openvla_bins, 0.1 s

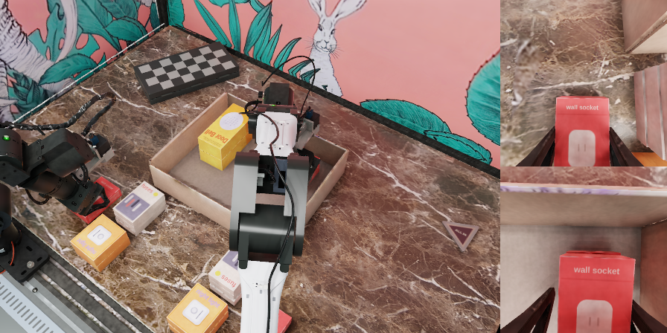R 91 11 1018, 26 36 89, 81 42 -41, 74. L -324 60 984, 30 27 92, 80 46 -40, 57. Camera 813, 0 -65 -76

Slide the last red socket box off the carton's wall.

128 128 128 127 128 128 197 128 128 128 128 128 128 136
